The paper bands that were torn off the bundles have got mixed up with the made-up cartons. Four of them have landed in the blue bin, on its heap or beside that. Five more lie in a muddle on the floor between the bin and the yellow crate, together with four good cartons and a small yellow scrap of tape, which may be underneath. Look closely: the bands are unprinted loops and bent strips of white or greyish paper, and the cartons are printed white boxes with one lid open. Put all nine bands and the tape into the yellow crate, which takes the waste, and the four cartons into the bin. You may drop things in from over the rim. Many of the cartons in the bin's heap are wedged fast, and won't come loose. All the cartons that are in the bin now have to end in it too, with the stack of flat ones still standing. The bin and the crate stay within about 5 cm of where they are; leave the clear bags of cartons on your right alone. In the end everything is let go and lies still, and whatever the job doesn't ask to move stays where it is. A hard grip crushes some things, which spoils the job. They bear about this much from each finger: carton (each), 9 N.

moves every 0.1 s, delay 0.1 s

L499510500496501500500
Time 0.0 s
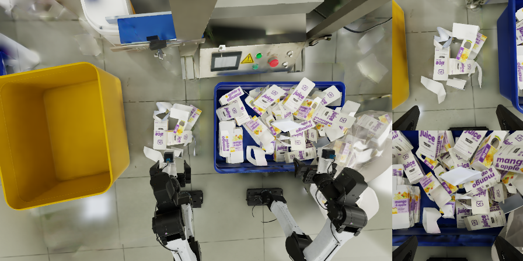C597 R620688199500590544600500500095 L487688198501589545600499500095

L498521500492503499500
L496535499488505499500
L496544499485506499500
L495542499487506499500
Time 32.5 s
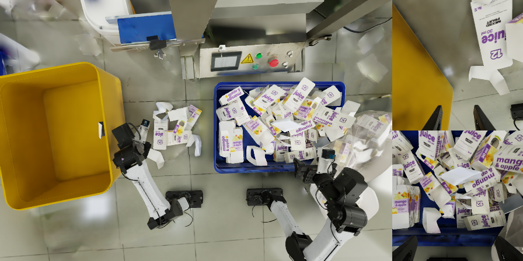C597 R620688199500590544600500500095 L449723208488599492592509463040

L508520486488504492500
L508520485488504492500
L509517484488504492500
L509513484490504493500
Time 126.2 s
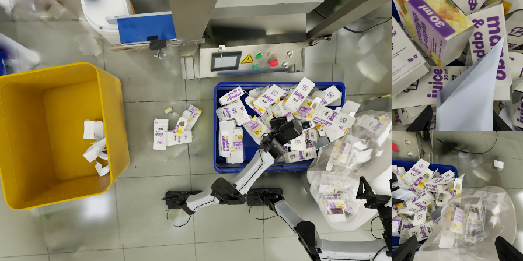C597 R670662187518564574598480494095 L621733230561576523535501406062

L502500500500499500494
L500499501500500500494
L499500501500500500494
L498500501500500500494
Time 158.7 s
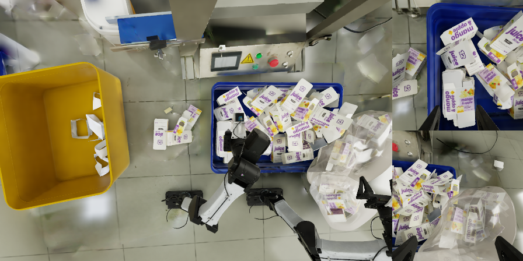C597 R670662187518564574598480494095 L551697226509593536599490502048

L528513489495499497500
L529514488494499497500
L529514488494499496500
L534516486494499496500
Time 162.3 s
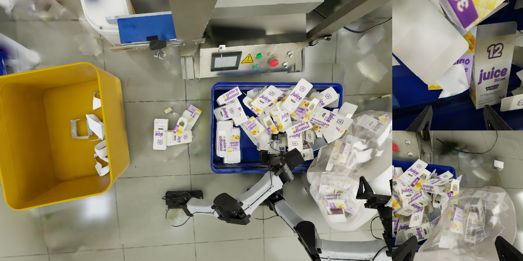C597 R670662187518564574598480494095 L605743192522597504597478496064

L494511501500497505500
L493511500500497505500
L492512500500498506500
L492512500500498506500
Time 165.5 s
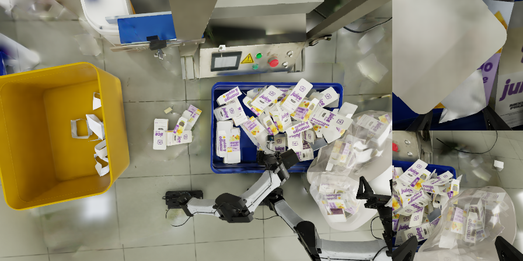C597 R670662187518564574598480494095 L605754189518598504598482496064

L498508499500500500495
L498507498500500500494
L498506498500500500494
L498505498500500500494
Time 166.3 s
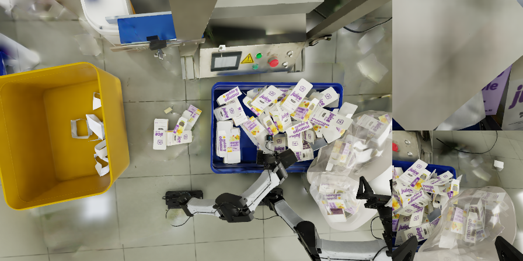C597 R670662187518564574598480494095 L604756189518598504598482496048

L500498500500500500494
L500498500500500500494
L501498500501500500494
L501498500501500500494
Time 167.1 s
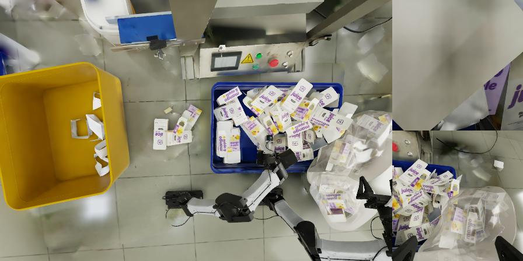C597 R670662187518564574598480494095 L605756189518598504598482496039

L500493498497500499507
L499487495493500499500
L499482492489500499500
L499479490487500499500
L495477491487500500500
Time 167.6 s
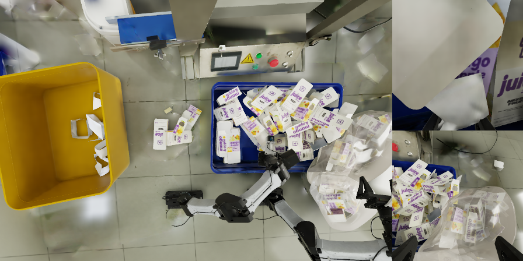C597 R670662187518564574598480494095 L606750187521598500598479496039

L491477491488499502500
L489465493492500502500
L488454494495501502500
L487446496503505499500
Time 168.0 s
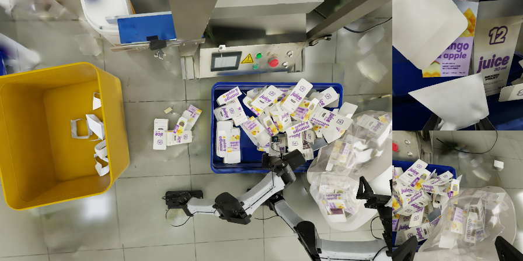C597 R670662187518564574598480494095 L606738187523597496597477498039

L486442498509508496500
L484440499514510494500
L487430502519511491500
L489427505521512490500
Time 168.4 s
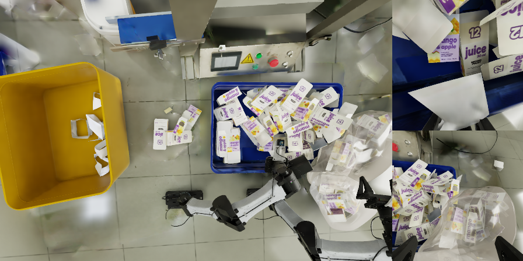C597 R670662187518564574598480494095 L604720187529596504595471489039

L491430506522512490500
L494433506522513490500
L495432507523513490500
L496436506522512490500
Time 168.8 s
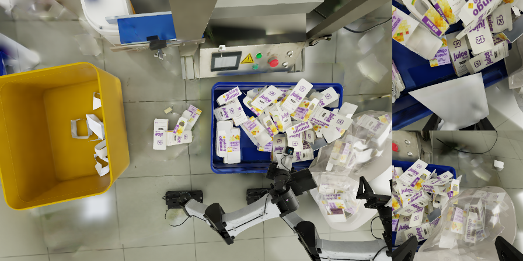C597 R670662187518564574598480494095 L602701189540590518590466473039

L496442506520510491500
L497460504514507494500
L500474503509505496500
L501485502506504497500
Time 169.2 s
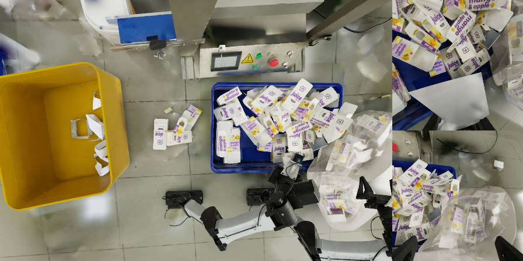C597 R670662187518564574598480494095 L601689190547584526585464462039

L501490501504503498500
L501491501504502498500
L501491501503502498500
L501491501503501498500
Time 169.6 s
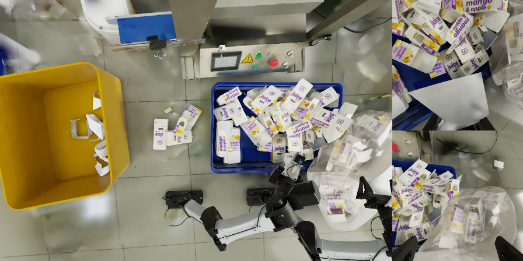C597 R670662187518564574598480494095 L601689190547584527585465460039

L501491501503501497500
L501492501502500497500
L501493501502500497500
L500498501
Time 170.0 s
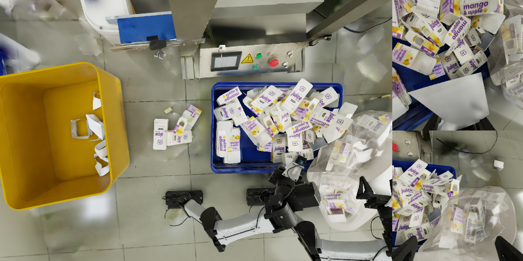C597 R670662187518564574598480494095 L601686190550582529583464458039

L501503501
L500506501
L500506500
L500505500
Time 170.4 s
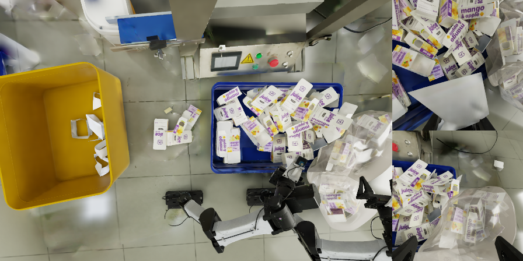C597 R670662187518564574598480494095 L601686190551581529583463458039

L500503500
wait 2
L499501503
L495500511500498501500
L487499522502496501500
L478498536503494501500
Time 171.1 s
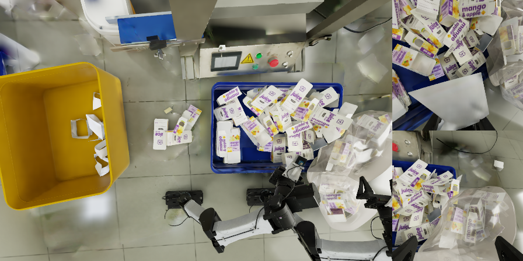C597 R670662187518564574598480494095 L601686191550581529583463459039

L467498550504491501500
L457496560506490502500
L449494566508489502500
L439492570509488502500
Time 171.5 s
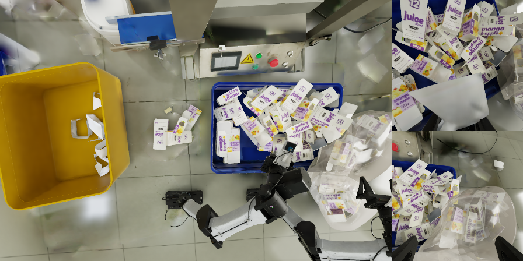C597 R670662187518564574598480494095 L588686209544581539589466468039

L428490573510487503500
L416489572511486504500
L404487569512485506500
L394485564512485507500
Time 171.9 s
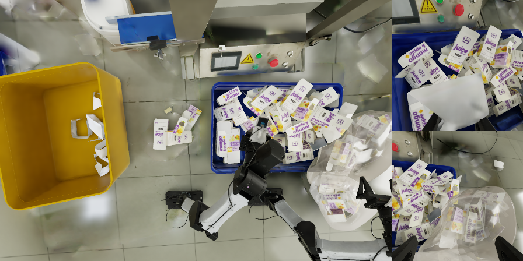C597 R670662187518564574598480494095 L560684234533578553595472483039

L384484555512484509500
L376482546512483510500
L370482535512483512500
L365480522511483513500
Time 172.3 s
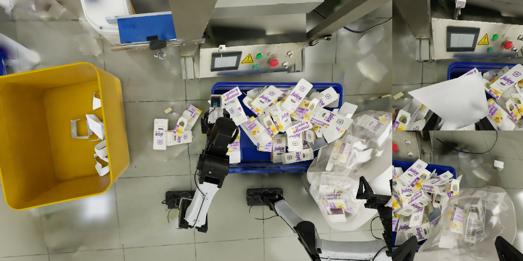C597 R670662187518564574598480494095 L519681252512574566598481504039

L363479509510483515500
L363479494508483516500
L367478482507483516500
L373477470506483516500
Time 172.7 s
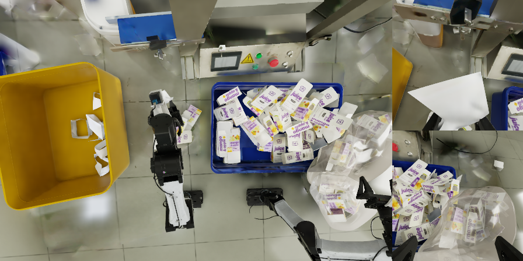C597 R670662187518564574598480494095 L471678253485570570596494527039

L380476460504484517500
L389476451503485517500
L400476446502486516500
L412475443501487515500
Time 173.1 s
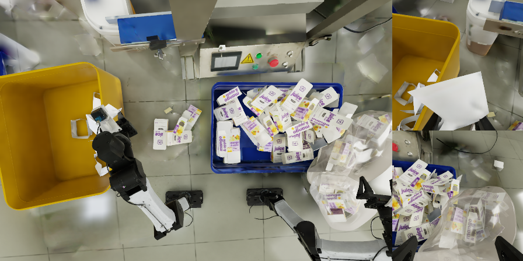C597 R670662187518564574598480494095 L430675238460566564588506548039

L425477443500488514500
L437478446499490513500
L448477451500491512500
L459478458500493511500
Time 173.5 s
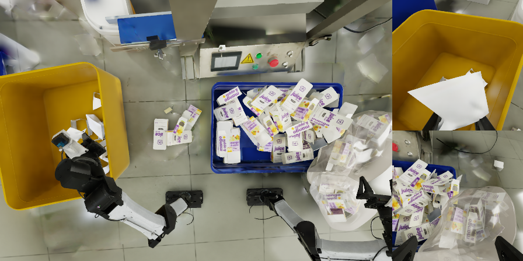C597 R670662187518564574598480494095 L406673220445563555578516560039

L471478468501495510500
L483480479501498508500
L493482490502500506500
L498485496502501504500
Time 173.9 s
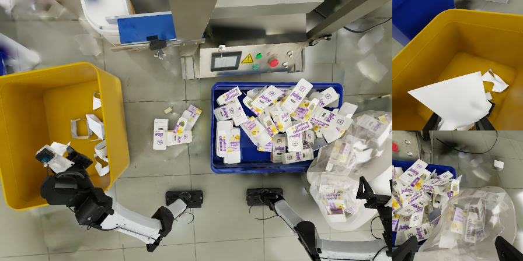C597 R670662187518564574598480494095 L398671212439560551574522564039

L500486498503501503500
L500486498503500503500
L499486498503500503500
L499486498503500503500
L500487498503500503500
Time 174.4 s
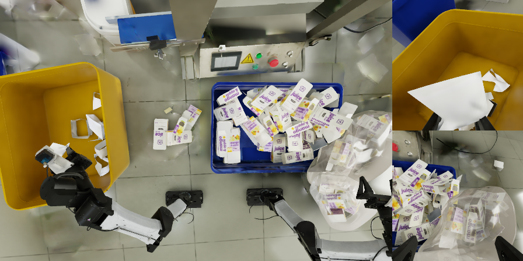C597 R670662187518564574598480494095 L398670212438560551574522564039

L500489498502500503500
L500493499
L500497500
hold
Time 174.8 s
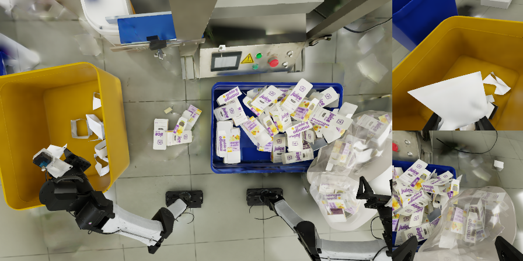C597 R670662187518564574598480494095 L398667211436557552573523564039

L499502500
L499502500
L499502500
L500502500
L500503500
L500503501
L500502501
L500503500
L500503500
L500503500500500499525
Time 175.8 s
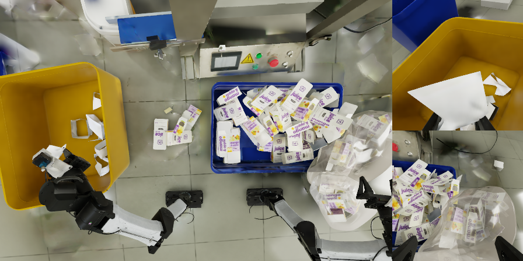C597 R670662187518564574598480494095 L397667211436557552573523564039

L500503500500500499525
L500503500500500499514
L500502500
hold
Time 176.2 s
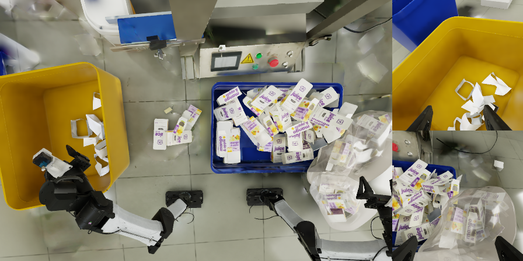C597 R670662187518564574598480494095 L397668212436557552573523564063

hold
hold
hold
hold
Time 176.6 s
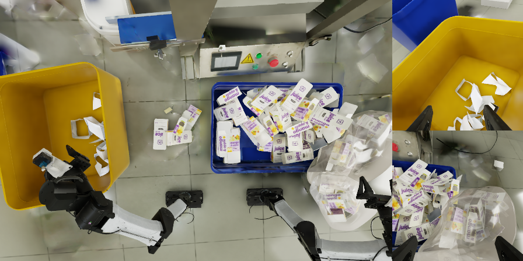C597 R670662187518564574598480494095 L397668211436557552573523564063

hold
L514502504497504498500
L528504506495507497500
L542507509492511496500
L552507510490513495500
L555507510489514495500
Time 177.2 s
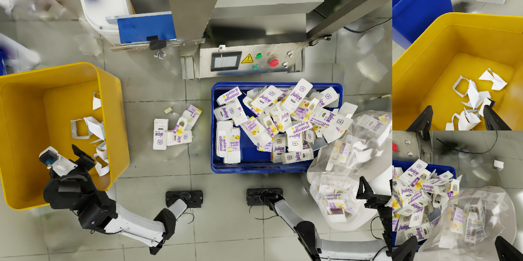C597 R670662187518564574598480494095 L405668213441561553578524558063

L540508506491511495500
L539512504490510494500
L542514505489511494500
L549513506488512494500
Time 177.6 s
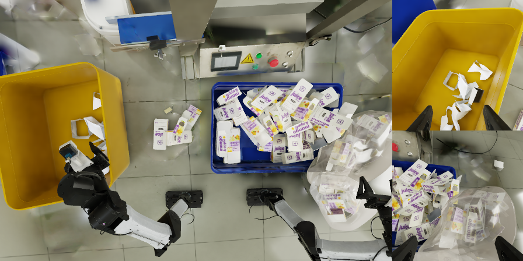C597 R670662187518564574598480494095 L417670215449567554584525548063

L542508505491511496500
L541506502491510496500
L542507501490510496500
L548509503489511495500
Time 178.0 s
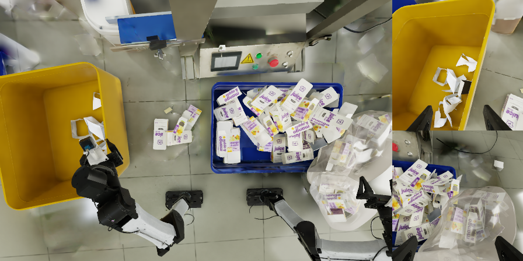C597 R670662187518564574598480494095 L429672218458573554590525536063

L540506502490509496500
L539507500490509497500
L539510500490509496500
L544517501488510495500
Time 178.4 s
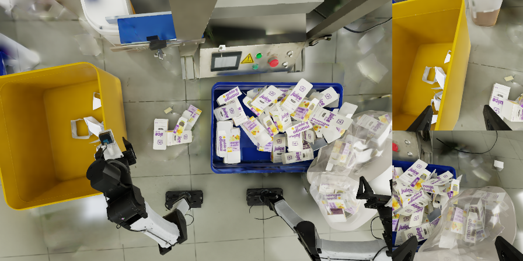C597 R670662187518564574598480494095 L442673220466578553594524525063

L537514500489509496500
L536516499489509496500
L537519498488510496500
L542522500487512495500
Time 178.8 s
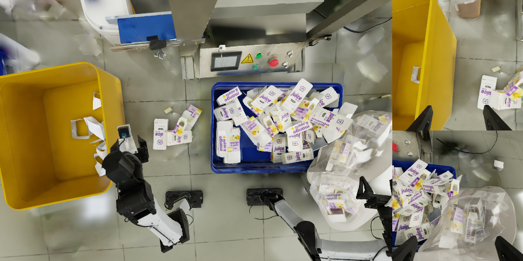C597 R670662187518564574598480494095 L453676222474583550597522513063

L535520499488510496500
L533523498488510496500
L534528499487511495500
L540534500485513494500
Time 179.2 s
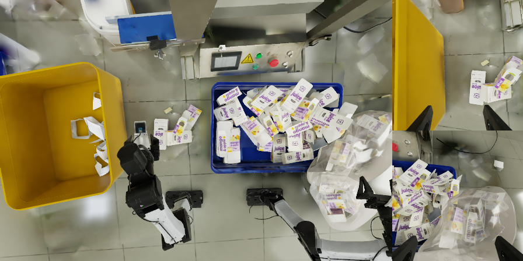C597 R670662187518564574598480494095 L463682223482587545598519501063

L532524499489511496500
L530526499489510495500
L530530499488511495500
L535534500486512494500
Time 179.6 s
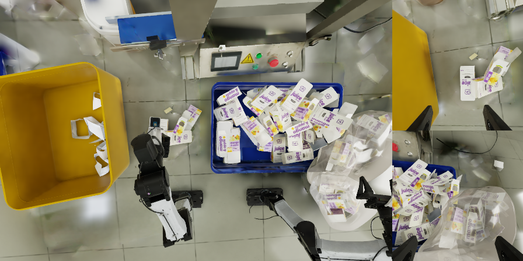C597 R670662187518564574598480494095 L472689224489592539598516490063

L539538501486514494500
L537541502485513493500
L534546502484512493500
L525535503488509495500
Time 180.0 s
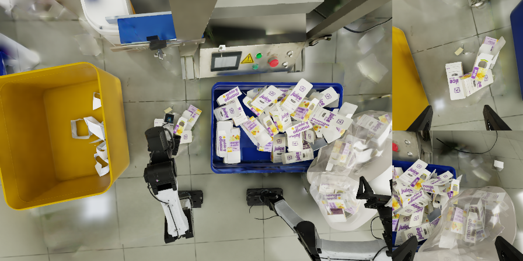C597 R670662187518564574598480494095 L483698225498595530597509477063

L522535502488510495500
L519533502488510495500
L518534501487510495500
L518533501487510495500
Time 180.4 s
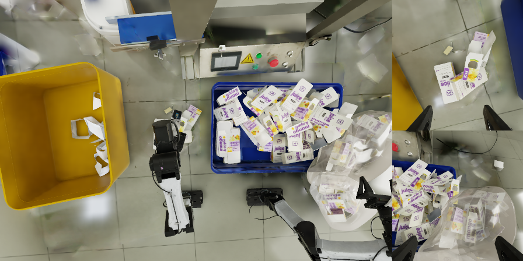C597 R670662187518564574598480494095 L488705226503597523595504469063

L516530498488509496500
L514526497489508496500
L512523496490507496500
L510522496490507496500
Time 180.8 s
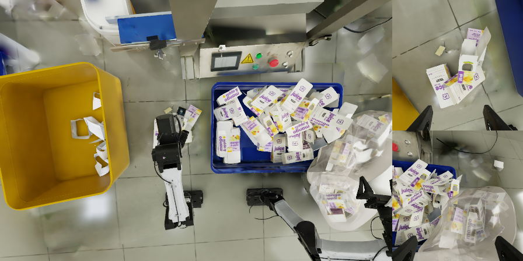C597 R670662187518564574598480494095 L490710227506598518593501463063

L510522495489507496500
L510523495489506497500
L510522494489506497500
L509518494490505497500
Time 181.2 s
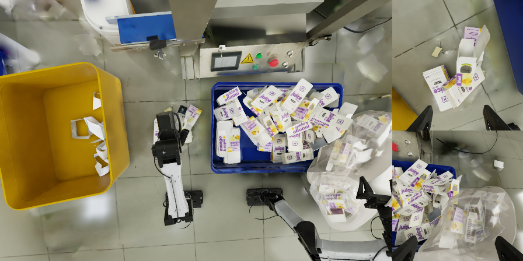C597 R670662187518564574598480494095 L491713228508599514592498460063

L509515493491504497500
L508513493492503497500
L508511493492503498500
L508511493492503498500
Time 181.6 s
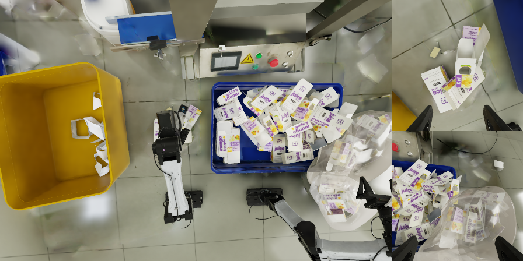C597 R670662187518564574598480494095 L491714228509599513591497459063

L508511493492503498500
L507509493493502498500
L504504495496501498500
L502499497
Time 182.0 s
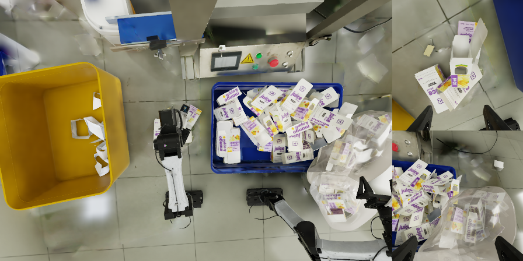C597 R670662187518564574598480494095 L493718226510599506590493457063

L501497499
L500498500
hold
hold
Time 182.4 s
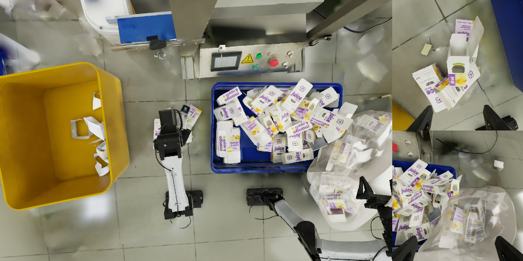C597 R670662187518564574598480494095 L493717226511599506590492457063

hold
L498510498505501498500
L498520495509501496500
L499529493514501494500
L496526501521501493500
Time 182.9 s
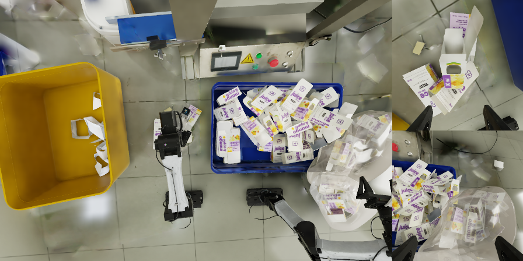C597 R670662187518564574598480494095 L494726221516599504589488456063

L496511511521500496500
L498509520518501498500
L501511523514501500500
L502516517509501500500
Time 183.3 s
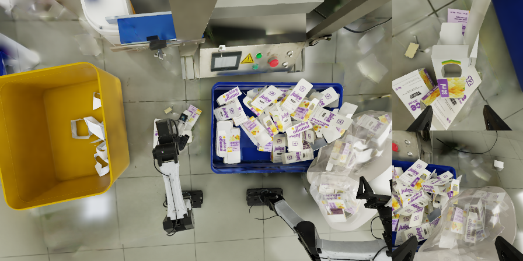C597 R670662187518564574598480494095 L493732222520597517589489455063

L502513511506500500500
L502510510505500500500
L503512509504500500500
L503513507
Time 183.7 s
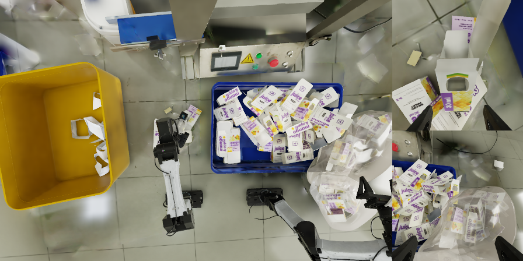C597 R670662187518564574598480494095 L494736224520596520588491454063

L503514506
L503514505
L503515504
L503515504
